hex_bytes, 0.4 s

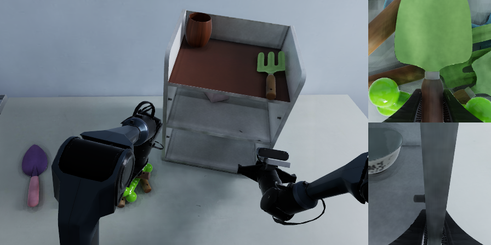R 298 660 504, 15 43 89, 99 -1 -17, 11. L -100 673 452, -23 97 3, 18 1 98, 20. Camera 728, 6 71 70, 100 -8 0

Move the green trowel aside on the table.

800800800800800800FFF8247FC7C780B7F7807FFF
